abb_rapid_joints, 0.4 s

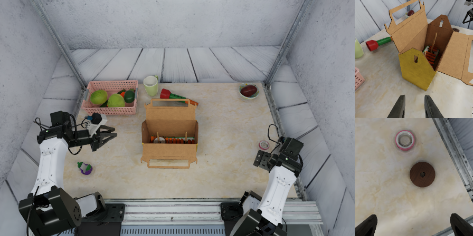R joints -37 50 37 -52 -4 -10, 173 -417 117, 38 -20 -90, -44 -90 1, 91. L joints 19 69 58 -62 64 69, 259 232 247, 41 -80 -43, -88 -47 3, 26. Camera -140 -36 950, 55 1 -83, 0 -100 -2
T_ROB_R: MoveAbsJ [-36.5,50.4,37.1,-51.6,-4.3,-9.7], vmax, fine, tool0;
T_ROB_R: g_MoveTo 91.0;
T_ROB_L: MoveAbsJ [19.1,68.9,58.1,-61.7,63.7,68.9], vmax, fine, tool0;
T_ROB_L: g_MoveTo 25.6;

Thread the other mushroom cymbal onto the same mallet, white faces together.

T_ROB_R: MoveAbsJ [-40.0,55.7,33.5,-41.4,-5.4,-10.7], vmax, fine, tool0;
T_ROB_R: g_MoveTo 92.2;
